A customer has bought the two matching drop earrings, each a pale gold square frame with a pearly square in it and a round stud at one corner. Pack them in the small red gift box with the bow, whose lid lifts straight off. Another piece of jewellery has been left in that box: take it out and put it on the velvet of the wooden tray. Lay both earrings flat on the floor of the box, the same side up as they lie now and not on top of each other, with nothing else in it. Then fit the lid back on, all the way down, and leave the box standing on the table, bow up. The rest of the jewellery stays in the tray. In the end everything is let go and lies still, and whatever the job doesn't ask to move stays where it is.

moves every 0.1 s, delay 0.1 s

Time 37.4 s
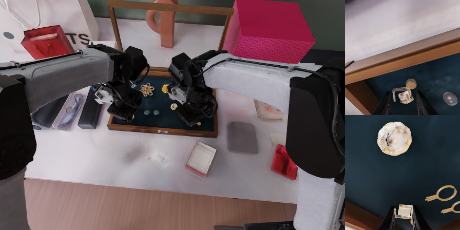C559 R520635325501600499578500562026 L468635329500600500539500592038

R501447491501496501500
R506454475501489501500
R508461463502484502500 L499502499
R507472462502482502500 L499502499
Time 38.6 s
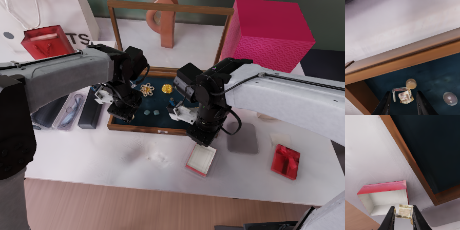C559 R525624304503600496558501581025 L468635329500600500539500592038

R498491490504491503500
R497490491504491504500
R498490492504492504500 L499502499
R498490492504492503500 L499502499
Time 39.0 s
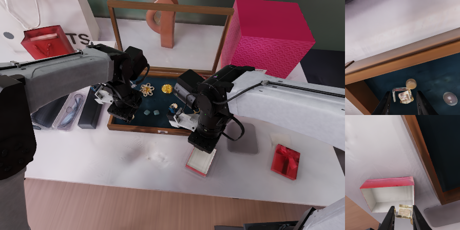C559 R526625300503600497553501585025 L468635329500600500539500592038

R498490493504493503500
R497490496504494503500
R497490498503495503500
R497490500503496503500
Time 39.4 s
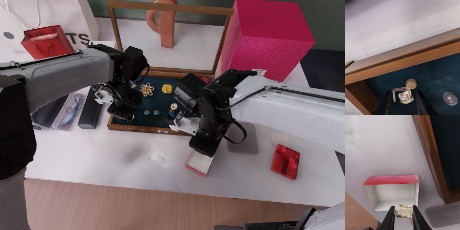C559 R526625298503600496551502586025 L468635329500600500539500592038

R497490500503496503500 L499502499
R497490500504497503500
R497491500503497503500
R498494499502498502500 L499502499
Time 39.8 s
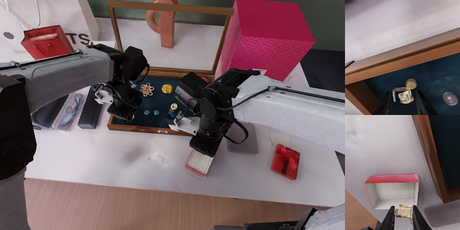C559 R525623298501600499549501587025 L468635329500600500539500592038

L499502499
L499502499
L499502499
hold
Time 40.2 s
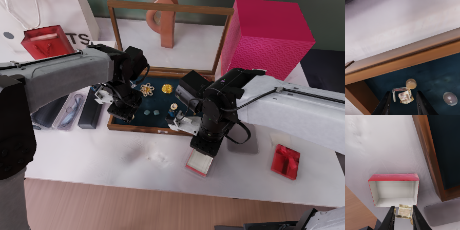C559 R525622298500600499548500588025 L468635329500600500539500592038

hold
L499502499
R499509500
R498518499
R498524499 L499502499
R498524501 L499502499
R497522503
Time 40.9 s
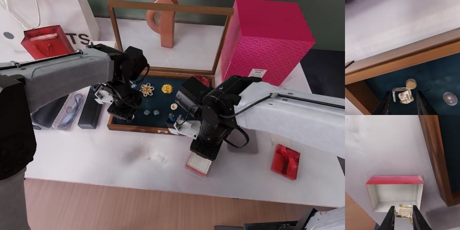C559 R525627297500600500547500588025 L468635329500600500539500592038

R497520503 L499502499
R498518503 L499502499
R499516502
R499515502 L499502499
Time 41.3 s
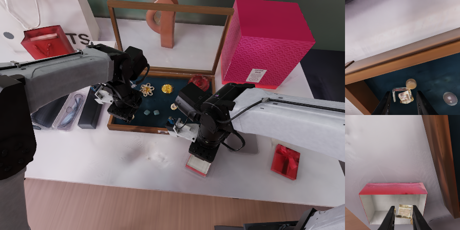C559 R525631298499600500547500588025 L468635329500600500539500592038

R500515501
R500516501
R500514500 L499502499
R500511500 L499502499
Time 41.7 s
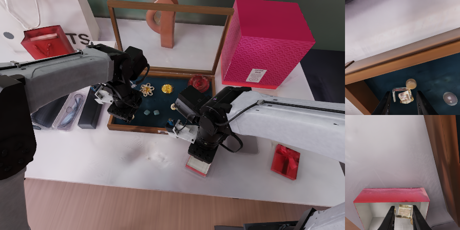C559 R525634298499600501547500588025 L468635329500600500539500592038

R500509500
R501508500
R501508499 L499502499
R502506499 L499502499
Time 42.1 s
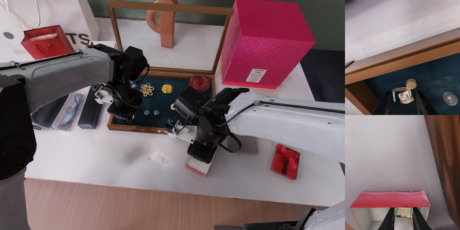C559 R524635298499600500547500588025 L468635329500600500539500592038

R501503499 L499502499
L499502499
L499502499
hold
L499502499
L499502499
L499502499
hold
R500500500500500500508 L499502499
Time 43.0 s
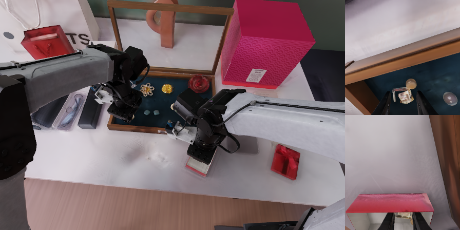C559 R525636298500600499548500588025 L468635329500600500539500592038

R501500500500500500508
R501500500500500500505 L500502499
hold
hold
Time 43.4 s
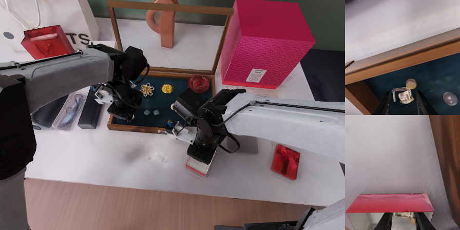C559 R525636298500600499548500588032 L468635329500600500539500592038

hold
L499502499499501500484
L499502499499501500484
L500502500500501500491
hold
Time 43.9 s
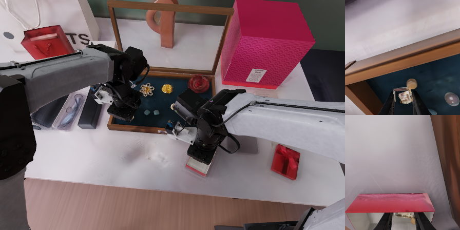C559 R525636298500600499548500588032 L468635329499600499539501592026

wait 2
R499495501 L500501501500500500506
R498490502
R498480502 L500489501
R497470504 L500477501
R501461503501502501500 L505461498500504500500
R506455502501504501500 L509446496501507499500
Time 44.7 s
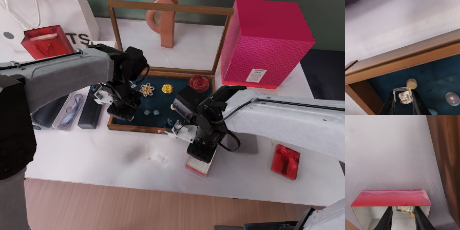C559 R524632298501600499548501588032 L468633329499600498539502592026

R518461498501512501500 L518452489501515499500
R528471497501519500500 L524463480501522499500
R538482495500525500500 L530471474501527499500
R544489492499527499500 L534472474502529498500
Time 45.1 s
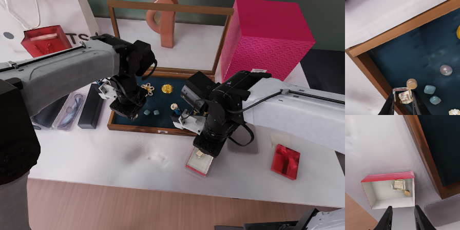C559 R531623299499600501560500580032 L475628324497600496554505584026

R541493492499527499540 L531472477503529497500
R535492494500527500540 L527473479503529497500
R532493495501527500540 L525473481503529496500
R533494496501527500523 L526473481503529496500
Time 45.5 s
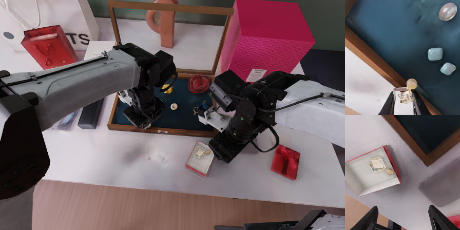C559 R542622297500600499577500563077 L484628317497600496573505568026

R534495495501528500513 L528472480503530496500
R535495496501528500500 L530472479503530496500
R535495495501527500500 L531472480503530496500
R536495495501527500500 L533472482504530495500
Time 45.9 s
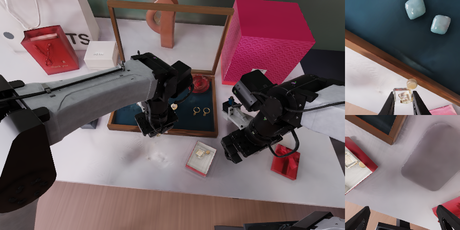C559 R555622296500600500594500535094 L493628309495600496591506541026

R535495495501526500500 L533474483504530495500
R535496495500526500500 L533477482503530496500
R535496495500526500500 L532480482502530496500
R535497494500526500500 L532483482502530497500
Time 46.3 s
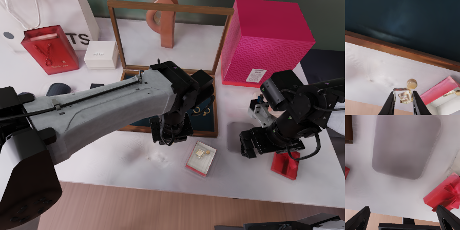C559 R567621295500600500600500507094 L504624302498600498599503512026

R534498494501526500500 L531487481501530498500
R533498494501525500500 L531488481500529498500
R522497496501517500500 L522486488501521498500
R520497497501515500500 L519486490501520498500
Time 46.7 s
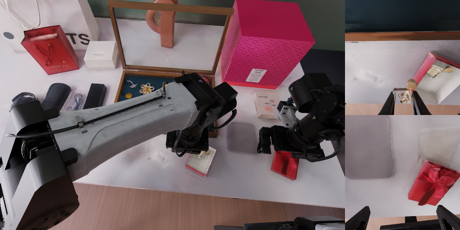C559 R579622294500600499598500480094 L513625295497600499599502485026

R518498497501514500500 L517485490501518498500
R519498497501515500500 L519485491501518497500
R515498498501512500500 L515486493501514498500
R512498499502510500500 L514486493501513498500
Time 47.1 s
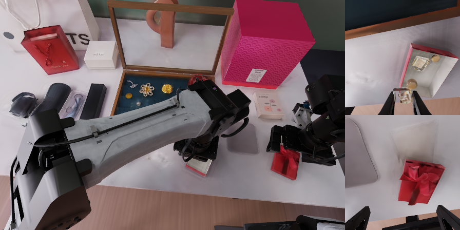C559 R584622293500600499594500467094 L517626292497600499595502470026

R510498499502508500500 L512486494501511498500
R510498499502508500500 L511486495501510497500
R509498500502507500500 L511486496501510497500
R508498500502507500500 L512485496501510497500
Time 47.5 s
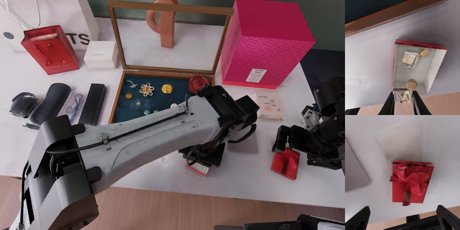C559 R587623292499600498591500460094 L520626290496600499592503462026

R508498500501507500500 L513485496501509497500
R508498501502507500500 L511486496501509497500
R505498501502505500500 L508486497501507497500
R502498502502503500500 L506485499501505497500
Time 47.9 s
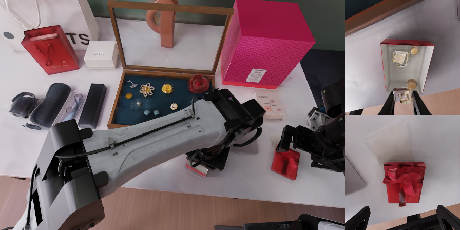C559 R590623291499600498589500454094 L522626289497600499590502456026

R501498502 L505485501501503497500
R501498502 L505485501501502497500
R500498502 L505485501501502497500
R500498502 L505485501501502497500
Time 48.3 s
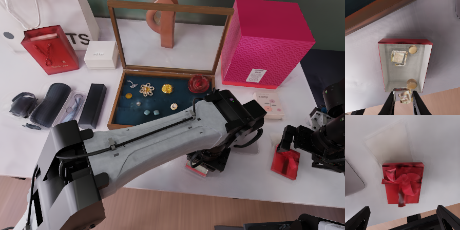C559 R590623291499600498589500454094 L522626289497600499589502455026

R500498502 L504487501501502497500
R500498502 L502491500
R500498501 L501494499
L501494499
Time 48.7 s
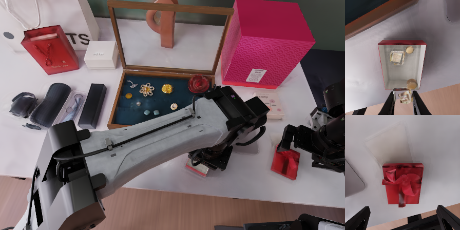C559 R590622292500600499588500453094 L523624289498600499588502453026

L502494499
L502495499
L502495500
L501495500
L501495500
L501496500
L501496500
L501496500
L501496500
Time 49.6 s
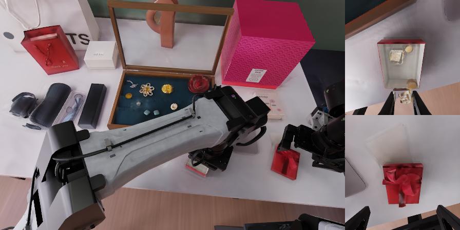C559 R590622292500600500588500453094 L523623289498600499588501453026

L501498500
hold
hold
hold
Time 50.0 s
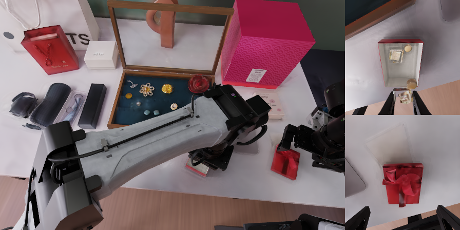C559 R590622292500600500588500453094 L523622289499600500588501453026

R501511501 L500510500
R502522502 L500518500
R501521501 L499518499
R501523502 L499518499
R501521505 L501516500
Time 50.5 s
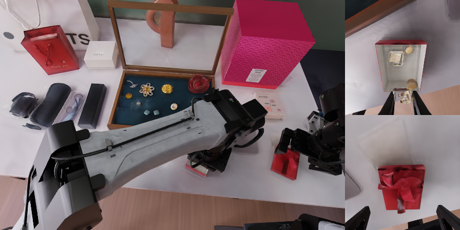C559 R590627291500600499588500452094 L523626289499600499588501453026

R501523504 L501516500
R501520504 L501514500
R501516504 L501514500
R501512504 L499515499
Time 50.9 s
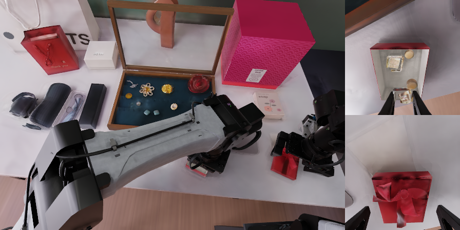C559 R590633291500600500588500452094 L524629289500600500588500453026

R501511502 L498517499
R500510501 L498515499
R500508500 L499514499
R500506500 L499515499
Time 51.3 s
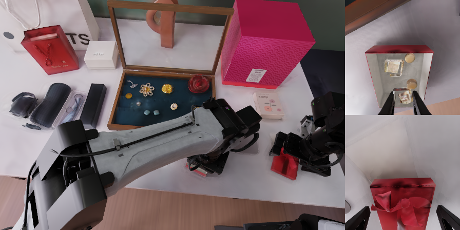C559 R591635292500600501588500452094 L524632289500600500588500453026

R500505499 L498515499
R499505499 L498513499
R499504498 L498512498
R500502499 L496512498
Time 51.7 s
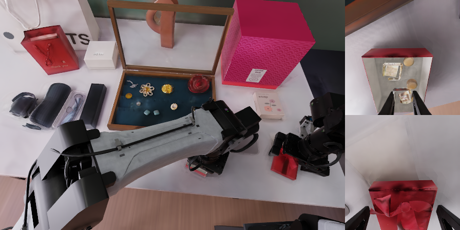C559 R591636292500600500588500452094 L524633289501600501588499453026

L496512497499500503500
L496511497498500503500
L496510498499500503500
L496510498499500503500
L496510498499500503500
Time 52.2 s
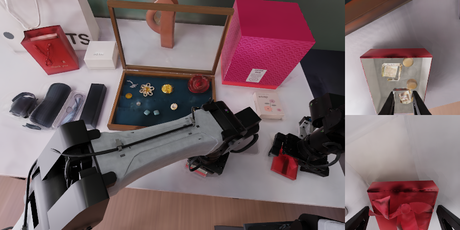C559 R591636292500600500588500452094 L524633289501600501588499453026

L497509499
L498508500
L498507500
L498506500
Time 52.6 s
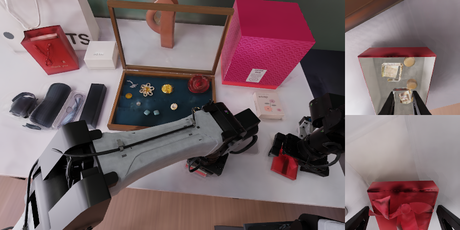C559 R591636292500600500588500453094 L523635288500600500588500453026

L499503500
hold
hold
hold
L499500501500500500514
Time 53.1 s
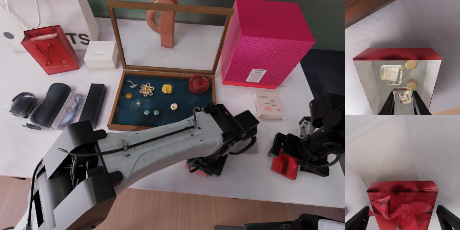C559 R591636292500600500588500453094 L523635288499600500588501453026

L500500501500500500508
hold
hold
hold
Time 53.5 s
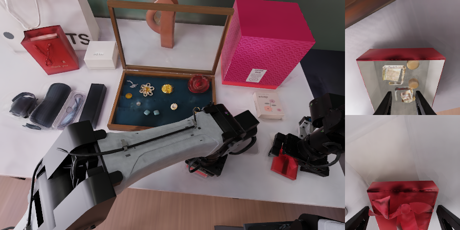C559 R591636292500600500588500453094 L523635288499600500588501453035

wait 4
L501494501
L502490501
L502480501
L502472501
L496464500500499500500
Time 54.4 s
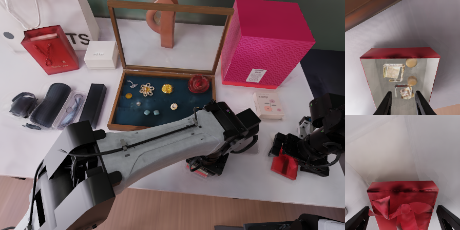C559 R591636292500600500588500453094 L524632289499600500588501453035

L489459500500498500500
L473465499500496501500
L462468499500494499500
L454467502501491498500
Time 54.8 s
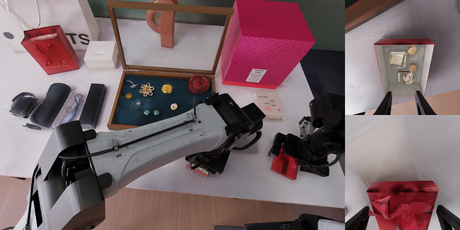C559 R591636292500600500588500453094 L518627287495600497588503453035

L456468507503489495540
L461472508504489494540
L462477506504489494540
L462479506504490495521
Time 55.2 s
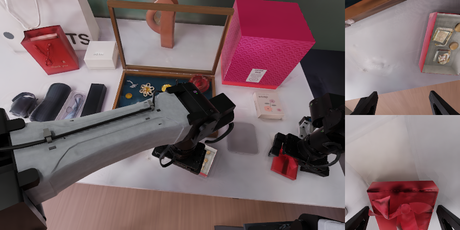C559 R591636292500600500588500453094 L502622288494600496593504463083

L461479506504490495512
L460479506504490495500
L459479506504490495500
L459480505504490495500
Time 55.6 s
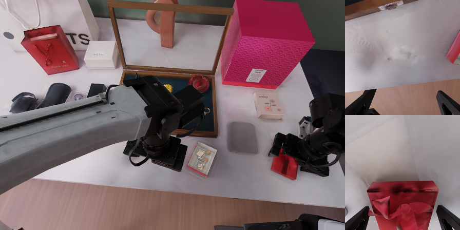C559 R591636292500600500588500453094 L490619288495600496596504471094

L459481505504490496500
L459482504504491496500
L458483504503492497500
L457484503503492497500
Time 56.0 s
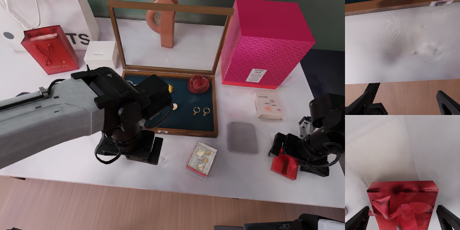C559 R591636292500600500588500453094 L474615290497600497599502485094

L456484502503493497500
L454484499502493498500
L454484498502494498500
L455485498502494499500
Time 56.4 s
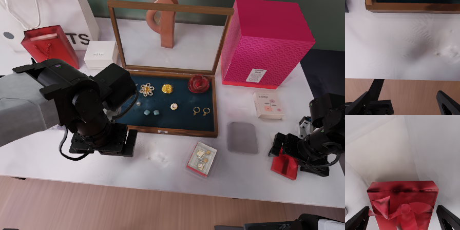C559 R591636292500600500588500453094 L460612292499600498600501496094

L459487497501495499500
L464488496501497499500
L470490496501498499500
L479491495
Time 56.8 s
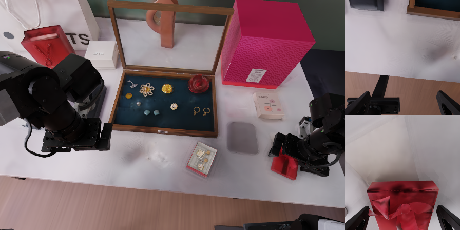C559 R591636292500600500588500453094 L448610293499600498600501505094

L484492495502500499500
L486492495
L485492496502500499500
L486492496502499499500
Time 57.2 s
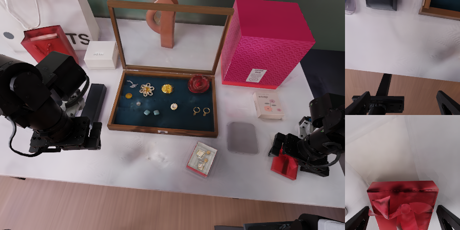C559 R591636292500600500588500453094 L443609292499600498600501506094

L488493496
L489493496
L489493496502500499500
L490493496
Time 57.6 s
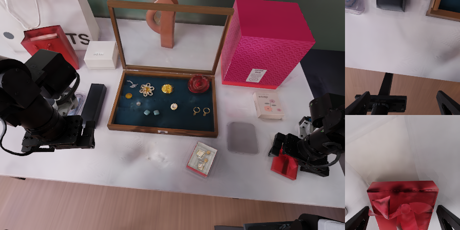C559 R591636292500600500588500453094 L440609293499600497600501508094

L493493496
L496494496
L497494496
L497494496
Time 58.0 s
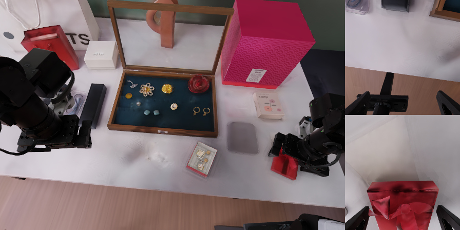C559 R591636292500600500588500453094 L439608293499600497600501508094

L497494496
L498494496
L498495497
L499498498
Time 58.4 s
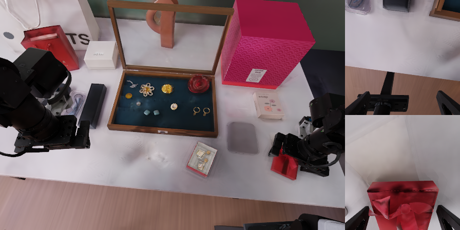C559 R591636292500600500588500453094 L438607292500600499600500507094

hold
hold
hold
hold
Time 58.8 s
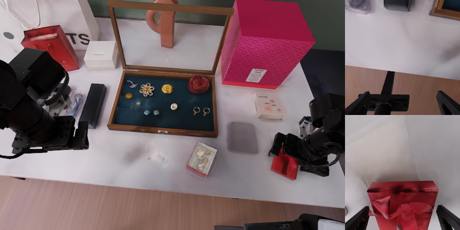C559 R591636292500600500588500453094 L438607291500600499600501507094

R500500500500499500465
R500500500500499500465
R500500500500499500482
R500501500500499500493
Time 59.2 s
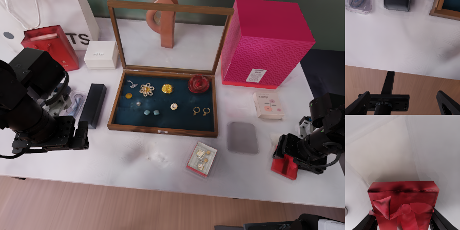C559 R591636292500600500588500453067 L438607291500600499600501507094

R499501500500499500493
R500500500500500500493
R500500499
R500500499
R499489499
R499477499
R491459500
R482447497
R468457492
